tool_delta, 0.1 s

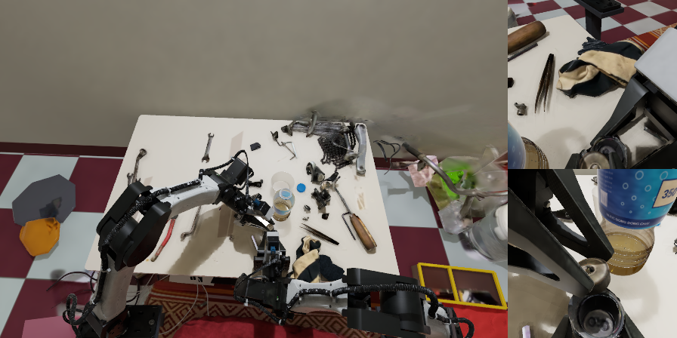R 56 800 203, 1 29 96, 100 -2 -1, 35. L 49 755 229, 77 42 -48, -53 2 -85, 22. Camera 823, 1 87 49, 100 -1 0

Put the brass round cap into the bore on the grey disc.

R500500500500500500496 L510511510492504499497
